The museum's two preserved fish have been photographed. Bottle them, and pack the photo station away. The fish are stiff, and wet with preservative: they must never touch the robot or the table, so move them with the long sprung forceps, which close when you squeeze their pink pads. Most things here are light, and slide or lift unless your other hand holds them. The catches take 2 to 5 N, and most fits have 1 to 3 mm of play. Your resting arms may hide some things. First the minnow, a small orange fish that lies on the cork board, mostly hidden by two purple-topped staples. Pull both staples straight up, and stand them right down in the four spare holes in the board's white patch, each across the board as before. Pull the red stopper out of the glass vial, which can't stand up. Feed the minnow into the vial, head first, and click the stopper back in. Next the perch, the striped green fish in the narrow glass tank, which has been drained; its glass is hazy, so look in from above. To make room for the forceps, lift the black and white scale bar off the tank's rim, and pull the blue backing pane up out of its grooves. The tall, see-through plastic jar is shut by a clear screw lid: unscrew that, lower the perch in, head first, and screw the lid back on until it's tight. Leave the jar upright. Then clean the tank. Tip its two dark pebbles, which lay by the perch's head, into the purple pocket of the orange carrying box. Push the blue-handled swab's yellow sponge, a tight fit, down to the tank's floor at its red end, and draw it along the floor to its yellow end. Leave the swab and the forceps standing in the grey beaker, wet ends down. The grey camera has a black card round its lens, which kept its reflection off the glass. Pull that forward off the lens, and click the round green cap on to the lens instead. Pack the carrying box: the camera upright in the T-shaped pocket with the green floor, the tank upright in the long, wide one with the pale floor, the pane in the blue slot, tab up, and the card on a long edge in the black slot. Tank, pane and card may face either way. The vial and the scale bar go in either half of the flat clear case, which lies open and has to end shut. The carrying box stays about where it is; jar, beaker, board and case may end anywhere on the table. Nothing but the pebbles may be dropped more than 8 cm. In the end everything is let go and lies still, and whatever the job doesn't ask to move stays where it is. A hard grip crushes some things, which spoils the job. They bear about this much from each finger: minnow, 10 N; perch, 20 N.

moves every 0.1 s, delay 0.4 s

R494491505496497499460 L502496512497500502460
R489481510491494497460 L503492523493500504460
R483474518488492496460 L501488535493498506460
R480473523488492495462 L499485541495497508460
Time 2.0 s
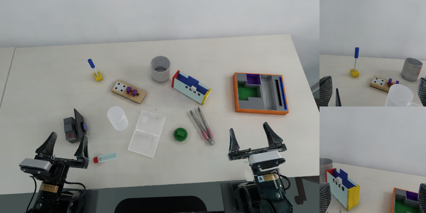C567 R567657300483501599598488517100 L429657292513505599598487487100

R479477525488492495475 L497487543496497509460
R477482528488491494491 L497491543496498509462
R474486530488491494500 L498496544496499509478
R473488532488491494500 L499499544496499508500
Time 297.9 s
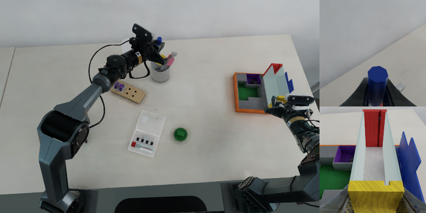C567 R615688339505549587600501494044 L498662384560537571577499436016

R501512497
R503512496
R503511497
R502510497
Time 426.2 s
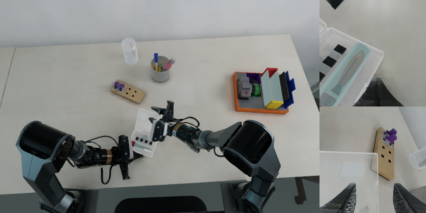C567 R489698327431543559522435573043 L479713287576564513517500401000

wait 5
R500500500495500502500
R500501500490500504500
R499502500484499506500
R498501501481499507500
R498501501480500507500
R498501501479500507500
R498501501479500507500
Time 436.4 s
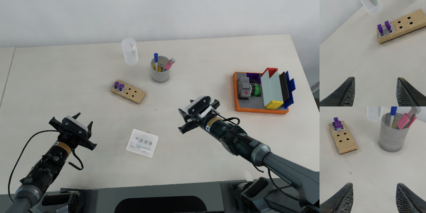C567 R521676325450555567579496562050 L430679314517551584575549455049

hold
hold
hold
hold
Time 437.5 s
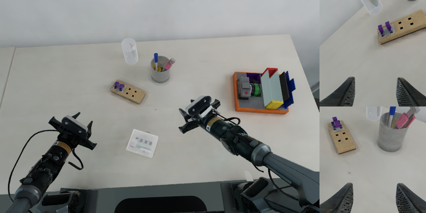C567 R522676326450555567579496562050 L430678314517551584575549455049

done
